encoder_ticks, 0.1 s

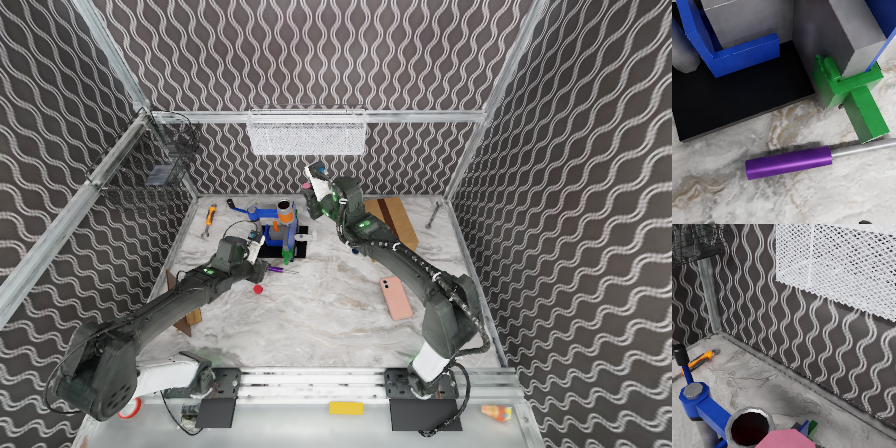R joints 35 97 84 2 -6 -1, 436 17 350, 75 64 -19, 65 -76 0, 22. L joints -21 74 41 -15 0 0, 327 182 122, 63 -23 -74, -35 -94 0, 55. Camera -105 -61 883, 62 0 -79, 0 -100 1
2443,3147,3007,2069,1982,2034,22,1812,2884,2515,1882,2051,2047,55

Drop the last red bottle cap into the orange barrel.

2443,3147,3007,2069,1982,2034,11,1822,2830,2433,1946,2052,2043,56
